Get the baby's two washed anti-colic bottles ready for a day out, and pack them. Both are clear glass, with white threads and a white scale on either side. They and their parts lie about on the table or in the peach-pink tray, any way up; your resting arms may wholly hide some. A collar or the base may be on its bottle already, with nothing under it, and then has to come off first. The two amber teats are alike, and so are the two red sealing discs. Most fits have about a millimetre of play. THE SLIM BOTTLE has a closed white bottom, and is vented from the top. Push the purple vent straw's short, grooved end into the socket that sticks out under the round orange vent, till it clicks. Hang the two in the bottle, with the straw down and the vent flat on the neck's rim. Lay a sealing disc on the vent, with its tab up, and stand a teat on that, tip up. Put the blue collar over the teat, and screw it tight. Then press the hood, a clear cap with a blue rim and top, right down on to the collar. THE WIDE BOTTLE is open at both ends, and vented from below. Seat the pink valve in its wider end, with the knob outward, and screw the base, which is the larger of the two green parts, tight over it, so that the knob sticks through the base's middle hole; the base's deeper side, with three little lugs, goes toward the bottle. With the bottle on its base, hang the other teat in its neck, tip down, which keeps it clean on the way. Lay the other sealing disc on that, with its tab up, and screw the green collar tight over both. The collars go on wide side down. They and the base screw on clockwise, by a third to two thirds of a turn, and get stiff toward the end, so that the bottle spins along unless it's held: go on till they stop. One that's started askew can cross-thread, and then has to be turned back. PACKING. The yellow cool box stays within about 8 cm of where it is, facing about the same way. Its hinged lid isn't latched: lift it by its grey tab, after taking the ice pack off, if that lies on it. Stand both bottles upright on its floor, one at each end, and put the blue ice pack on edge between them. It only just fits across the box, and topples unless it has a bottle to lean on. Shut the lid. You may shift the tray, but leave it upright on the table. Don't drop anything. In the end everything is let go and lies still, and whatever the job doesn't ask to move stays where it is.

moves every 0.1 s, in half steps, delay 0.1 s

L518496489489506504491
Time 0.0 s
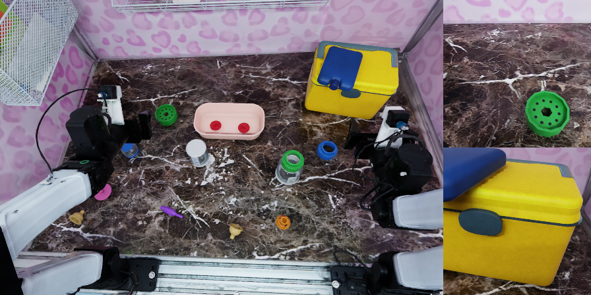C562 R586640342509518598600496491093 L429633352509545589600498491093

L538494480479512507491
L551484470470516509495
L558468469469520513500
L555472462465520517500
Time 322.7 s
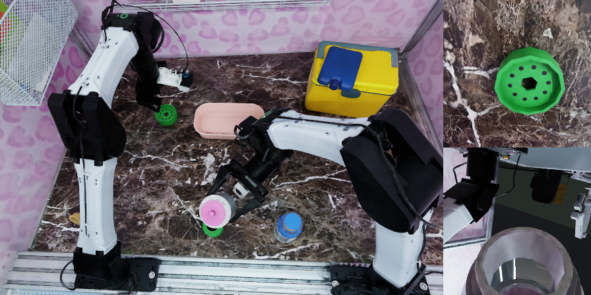C562 R489633285426515434567515428066 L442646376495600500497499400092

L504522488491502494500
L499512492494500497500
L501504496
L500498500
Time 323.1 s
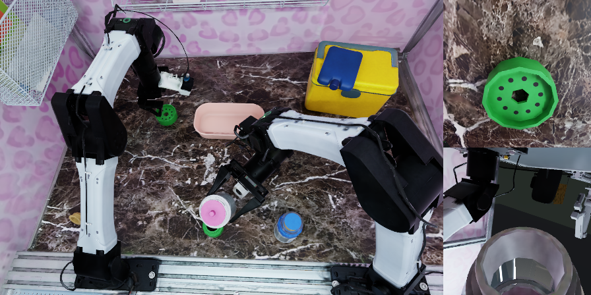C562 R489633285426515434567515428066 L443649374498600495496495400092

hold
hold
L498514500500514500500
L498530502502528500500
L498542502502536500500
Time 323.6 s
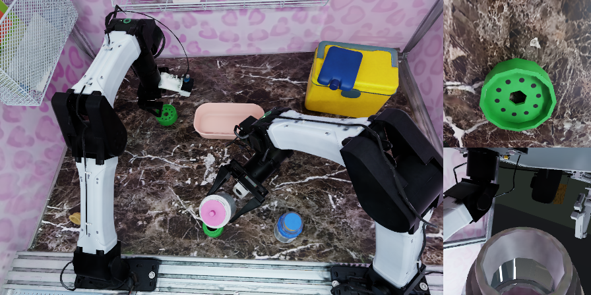C562 R489633285426515434567515428066 L443651373498600493493493401092

L498536512508538499500
L500520522514530498500
L500510526517520497500
L500504524514512498500
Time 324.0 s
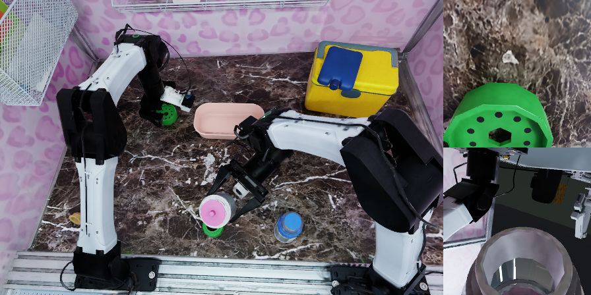C562 R489633285426515434567515428066 L442660371497599490477489403092

L501510516511506498500
L499508508506502499500
L498510502
L498508500
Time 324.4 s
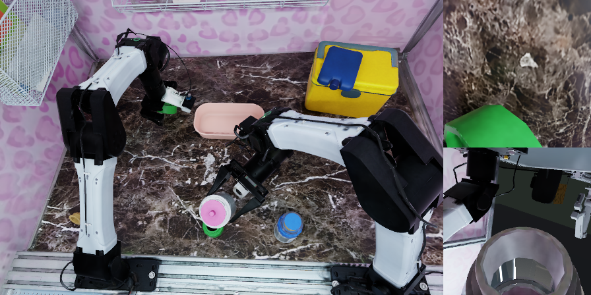C562 R489633285426515434567515428066 L442663373497600493474493404092

L499506508506500501500
L500502510508500499500
L500500510508500499500
L500498510508500499500
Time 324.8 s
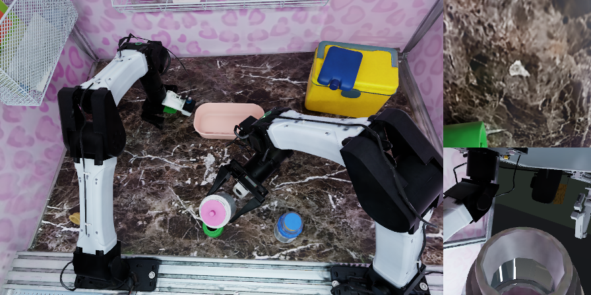C562 R489633285426515434567515428066 L442666372497600492474492404092

L500496512508500499500
L500494512508500499500
L500494512506500499500
L500494512506500501500
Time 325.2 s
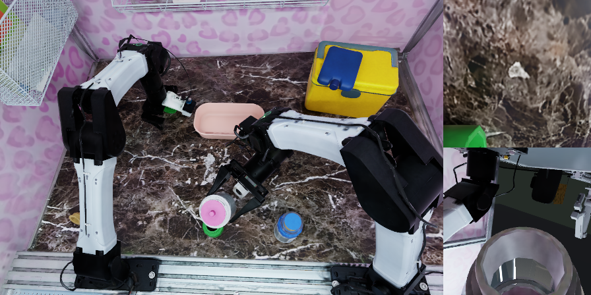C562 R489633285426515434567515428066 L442666372497600492474492404092

L500494510506500501500
L500494510506500501500
L500494510506500501500
L499494506
L498494502
L498494500
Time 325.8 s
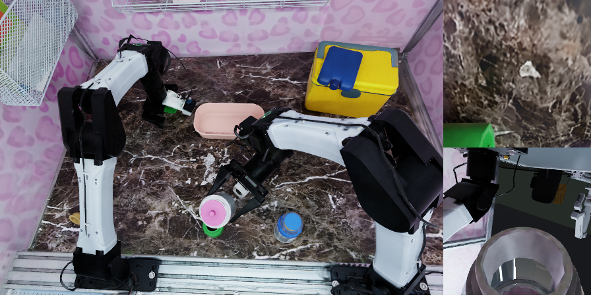C562 R489633285426515434567515428066 L442666374498600495474494404092

L498494500
L498492502
L498492502
L498492500
L500494500
L500494500
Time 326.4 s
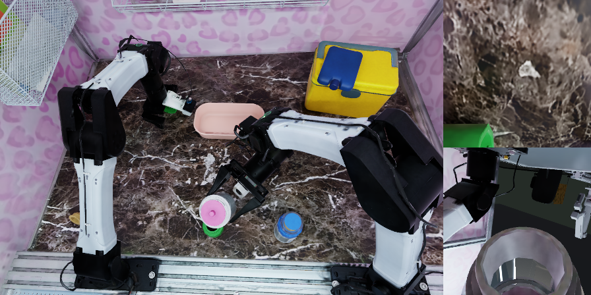C562 R489633285426515434567515428066 L442666374497600495474494404092

L500494500
L500494500
L500494500
L500494500
L500496500
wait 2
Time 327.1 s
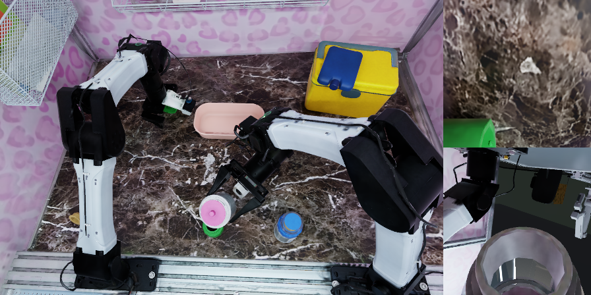C562 R489633285426515434567515428066 L442666374497600495474495404092

hold
L500500498500500500460
L500500498500500500460
L500500498500500500460
L500500500500500500460
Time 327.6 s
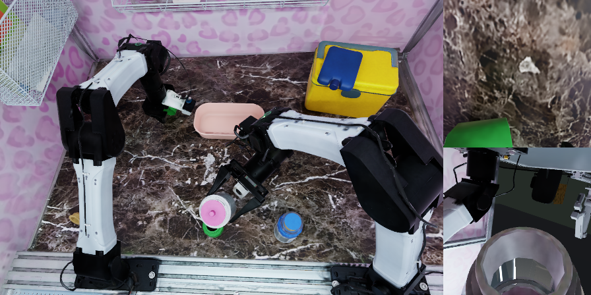C562 R489633285426515434567515428066 L442665374497600495474495404048

L500502500500500500460
L500502500500500500476
L502502500500500500479
L502502500500500500479
